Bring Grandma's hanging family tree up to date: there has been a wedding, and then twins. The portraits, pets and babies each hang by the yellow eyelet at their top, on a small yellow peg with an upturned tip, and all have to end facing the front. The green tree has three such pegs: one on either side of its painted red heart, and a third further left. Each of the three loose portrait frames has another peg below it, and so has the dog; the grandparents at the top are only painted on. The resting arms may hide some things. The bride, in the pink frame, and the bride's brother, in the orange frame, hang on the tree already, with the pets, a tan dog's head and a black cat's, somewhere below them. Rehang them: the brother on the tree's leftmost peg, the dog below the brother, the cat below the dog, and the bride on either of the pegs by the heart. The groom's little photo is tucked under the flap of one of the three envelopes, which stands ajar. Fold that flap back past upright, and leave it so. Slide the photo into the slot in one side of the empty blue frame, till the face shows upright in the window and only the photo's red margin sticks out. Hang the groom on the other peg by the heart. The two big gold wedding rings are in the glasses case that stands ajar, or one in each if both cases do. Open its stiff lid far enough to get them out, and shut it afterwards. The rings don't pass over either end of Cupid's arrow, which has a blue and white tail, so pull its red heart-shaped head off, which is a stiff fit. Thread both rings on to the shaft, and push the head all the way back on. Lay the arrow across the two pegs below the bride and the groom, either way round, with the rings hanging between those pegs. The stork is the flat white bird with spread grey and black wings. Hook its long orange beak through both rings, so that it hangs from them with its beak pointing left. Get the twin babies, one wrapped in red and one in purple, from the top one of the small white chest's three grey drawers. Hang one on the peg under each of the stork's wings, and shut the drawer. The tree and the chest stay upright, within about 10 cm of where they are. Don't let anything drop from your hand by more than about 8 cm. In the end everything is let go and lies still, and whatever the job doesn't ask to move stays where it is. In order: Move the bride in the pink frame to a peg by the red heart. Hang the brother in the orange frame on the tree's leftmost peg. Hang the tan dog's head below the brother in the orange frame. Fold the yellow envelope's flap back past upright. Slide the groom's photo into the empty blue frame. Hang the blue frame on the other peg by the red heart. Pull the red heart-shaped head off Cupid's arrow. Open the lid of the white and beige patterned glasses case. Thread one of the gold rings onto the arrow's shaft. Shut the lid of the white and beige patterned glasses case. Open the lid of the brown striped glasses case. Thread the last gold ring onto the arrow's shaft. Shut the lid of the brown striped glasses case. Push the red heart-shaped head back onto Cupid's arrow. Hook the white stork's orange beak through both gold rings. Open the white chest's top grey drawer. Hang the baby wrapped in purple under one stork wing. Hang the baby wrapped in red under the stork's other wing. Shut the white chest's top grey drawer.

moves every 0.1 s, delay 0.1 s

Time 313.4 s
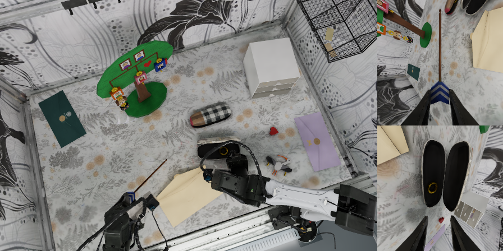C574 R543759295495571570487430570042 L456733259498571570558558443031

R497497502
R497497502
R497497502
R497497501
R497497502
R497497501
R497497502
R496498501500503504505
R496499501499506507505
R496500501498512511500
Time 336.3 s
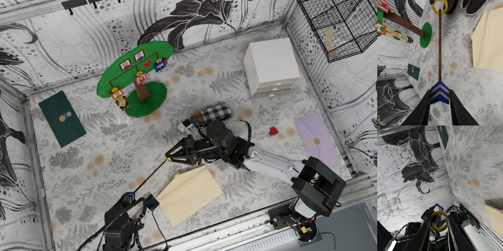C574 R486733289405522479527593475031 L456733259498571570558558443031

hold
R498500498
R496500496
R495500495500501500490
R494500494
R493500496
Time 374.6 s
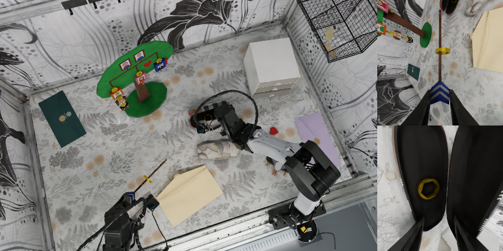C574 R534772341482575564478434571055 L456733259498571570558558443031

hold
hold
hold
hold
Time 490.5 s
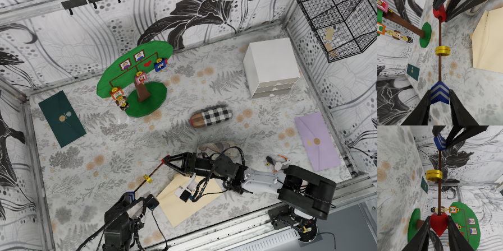C574 R484734288401501516499400504032 L456734259499571570559557443031

R499499496500496501490 L499498499
R499499496500496501490 L499498499
R499499496500496501490 L499498499
R499499496500496502490 L499498499
R499499495500496502490 L499498499
R498499496500496501490 L499498499
R499498496500497502490 L499498499
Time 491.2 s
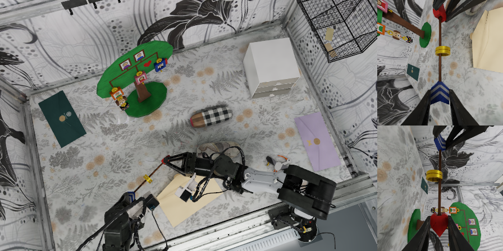C574 R484735287401502516499400504032 L456734259499571570558557443031

R499499496500497502490 L499498499
R499498497500497502490 L499498499
R499498497500497502490
R499498497 L500498500
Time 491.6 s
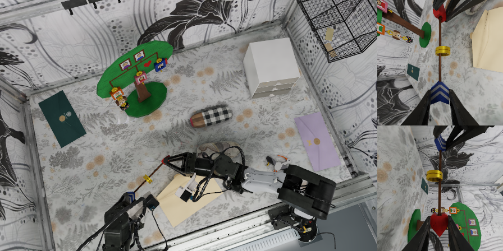C574 R484735287401502515499400504032 L456734259498571570558558442031

R499498497
R499498497
R499498498
R499497498 L501498501
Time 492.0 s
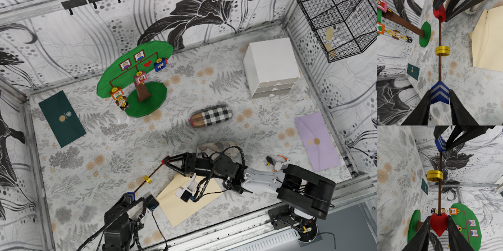C574 R484735287401501514499400504032 L456734259498572570558558442031

R499497499 L501498501
R500497499 L501499501
R499498499
R499498498
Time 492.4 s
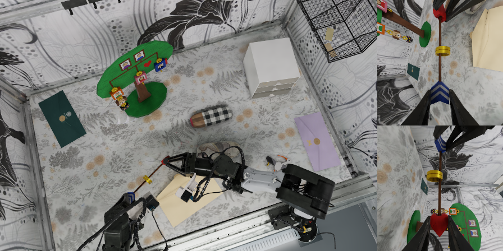C574 R484735287401501514500400504032 L456733259498572570558558442031

R499498499
R499498499
R499498499
R499498499
R499498499
R498498490500496500490 L505495506503502497490
R496497481500491500490 L511490510506504495490
R494497472500488500490 L516485513508506493490
R493497463500484500490 L521480517511509491490
R492497455500480500490 L526475520514511490490
R491497447501476500490 L530470523516513488490
R491497447501477500490 L530470523516513488490
R491496441501474500490 L534466525518515487490
R491496435501471500490 L537463527519516486490
R491496431501469500490 L540460529521518485490
R491497431501469500490 L540460529521518485490
R491496428501468500490 L542458530522519484490
R491496428501468500490 L542458530522519484490
R491496428501468500490 L542458529522518484490
R491496425501466500490 L543456530523519484490
R491496425501466500490 L543456530522519484490
R491497425501467500490 L543456530522519484490
R491497425501467500490 L543456530522519484490
R491496425501467500490 L543456530522519484490
R491496425501467500490 L543456530522519484490
R491497425501467500490 L543456530522519484490
R491497425501467500490 L543456530522519484490
R491497425501467500490 L543456530523519484490
R491496425501467500490 L543456530522519484490
R491497425501467500490 L543456530522519484490
R491497425501467500490 L543456530522519484490
R491497425501467500490 L543456530522519484490
R491497425501467500490 L543456530523519484490
R500500500500500500490 L500500500500500500490
hold
R499500495 L502499501
R498500494 L502498501
R498500494500498500540 L502499501
R499500494500498500540 L502499501
R499500495500498500539 L502499502
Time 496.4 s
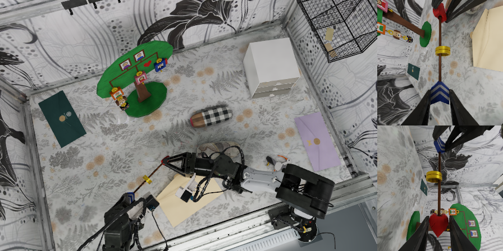C574 R483734287401500513500400504037 L456733259498572570558558443031

R500504499499501498508 L502499501
R501506502499502498500 L502499501
R501507503499503497500 L502499501
R501506503499503497500 L502499501
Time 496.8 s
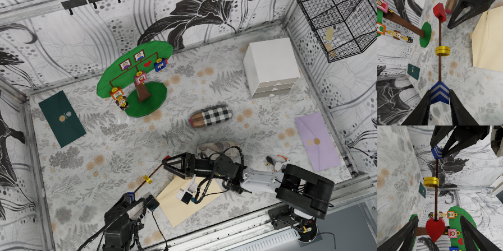C574 R483733285400498509502400503076 L456733259498571570558558442031

R501507503499503497500 L501499501
R501507503499503497500 L501499501
R501507503499503497500
R502507503499501497500
R504507503499498497500
R506507503499496497500
R507507502499494497500
R508507504499495497500
R508507503499494497500
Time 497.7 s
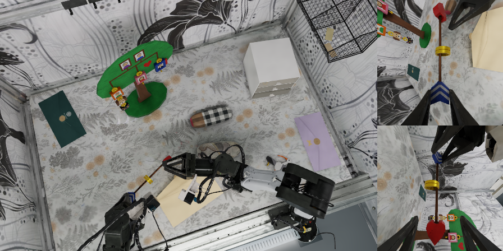C574 R483733284400498502502400503076 L457733259499571570558558442031

R508507502499494497500
R509507502499494497500
R509507503499494497500
R509507502499493497500
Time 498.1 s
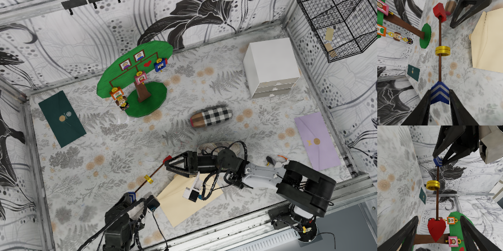C574 R485733283400498495502400503076 L457733259499571570558558442031

R511504502499494497500
R513502501498495497500
R522493500498498497500
R532485499498500497500
